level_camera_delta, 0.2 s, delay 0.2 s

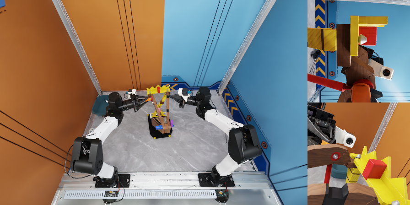R 96 568 525, -96 0 28, 26 -35 90, 0. L -51 566 502, 94 0 35, -2 -100 4, 18. Camera 876, -1 76 64, 100 1 0

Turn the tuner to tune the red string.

R503497504500503501500 L500500500500500500482
